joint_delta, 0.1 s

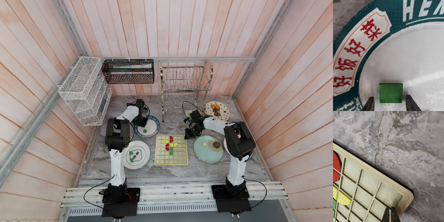R joints 22 113 73 -39 -25 6, 335 -92 19, -2 46 -89, 31 -84 -44, 2. L joints -9 127 99 -54 1 10, 448 229 18, 11 -4 -99, -33 -94 0, 35. Camera -107 68 892, 62 -3 -78, -3 -100 1

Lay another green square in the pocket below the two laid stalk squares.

R502519488491543501499 L500500493508500500479
